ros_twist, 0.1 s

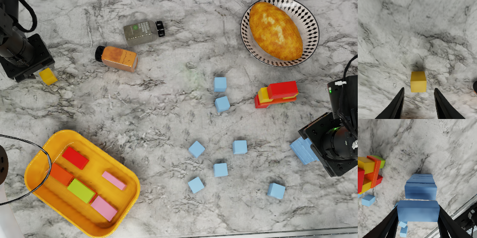R 241 -298 122, 13 -7 -99, -86 -50 -8, 58. L 480 322 52, 6 -1 -100, 47 -88 4, 49. Camera 152 -3 749, 25 -1 -97, -6 -100 0

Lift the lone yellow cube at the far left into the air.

right_twist: {linear: {x: 0.000, y: 0.001, z: 0.006}, angular: {x: 0.00, y: 0.00, z: 0.00}}
right_gripper: {position: 0.017}
left_twist: {linear: {x: 0.000, y: 0.000, z: 0.000}, angular: {x: 0.00, y: 0.00, z: 0.00}}
left_gripper: {position: 0.049}
